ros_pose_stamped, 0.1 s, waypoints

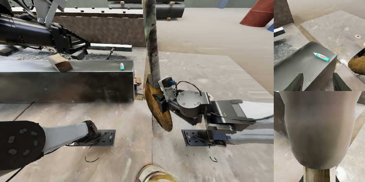R 176 -30 274, 77 51 -39, 56 -83 3, 26. L 278 271 480, 64 -65 -42, -71 -71 2, 49. Camera -47 69 602, 60 0 -80, 0 -100 0
right_pose: {position: {x: 0.1758, y: -0.0303, z: 0.2740}, orientation: {x: -0.795, y: -0.252, z: -0.530, w: 0.152}}
right_gripper: {position: 0.0258}
left_pose: {position: {x: 0.2780, y: 0.2710, z: 0.4801}, orientation: {x: 0.779, y: -0.318, z: 0.496, w: 0.214}}
left_gripper: {position: 0.0486}

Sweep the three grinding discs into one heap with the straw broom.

right_pose: {position: {x: 0.1402, y: -0.0234, z: 0.2800}, orientation: {x: -0.749, y: -0.357, z: -0.512, w: 0.223}}
right_gripper: {position: 0.0000}
left_pose: {position: {x: 0.2781, y: 0.2711, z: 0.4797}, orientation: {x: 0.779, y: -0.318, z: 0.497, w: 0.212}}
left_gripper: {position: 0.0476}
